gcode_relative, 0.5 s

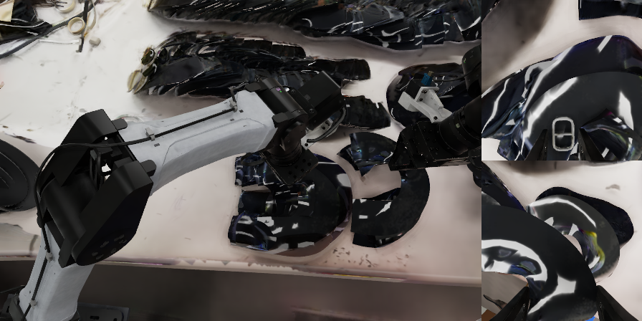R 322 -257 112, -8 30 -95, 31 -90 -31, 67. L 314 -55 57, 12 -20 -97, -74 -67 5, 32. Camera 18 13 723, 41 3 -91, 11 -99 2

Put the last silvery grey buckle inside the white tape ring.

T1 G91 G1 X0.0 Y0.0 Z0.0 A0.0 B0.0 C0.0 S64.1
T2 G91 G1 X-0.2 Y0.7 Z-0.7 A0.0 B0.0 C0.0 S33.1
